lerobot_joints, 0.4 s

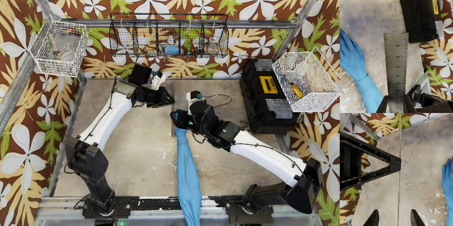R joints 48 80 69 -18 5 47, 304 11 272, 64 58 -51, 21 -77 -60, 36. L joints -23 101 101 -51 38 -28, 367 31 280, 20 -76 -62, -25 -66 71, 18. Camera -118 50 943, 54 -2 -84, -1 -100 1
{"right_j1.pos": 47.6, "right_j2.pos": 80.2, "right_j3.pos": 68.6, "right_j4.pos": -18.4, "right_j5.pos": 5.1, "right_j6.pos": 47.3, "right_grip.pos": 38, "left_j1.pos": -23.3, "left_j2.pos": 101.1, "left_j3.pos": 100.6, "left_j4.pos": -51.4, "left_j5.pos": 38.0, "left_j6.pos": -28.0, "left_grip.pos": 20}

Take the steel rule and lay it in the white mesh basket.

{"right_j1.pos": 48.1, "right_j2.pos": 82.8, "right_j3.pos": 66.2, "right_j4.pos": -14.1, "right_j5.pos": 5.6, "right_j6.pos": 47.7, "right_grip.pos": 40, "left_j1.pos": -23.3, "left_j2.pos": 101.1, "left_j3.pos": 100.6, "left_j4.pos": -51.4, "left_j5.pos": 38.0, "left_j6.pos": -28.0, "left_grip.pos": 14}
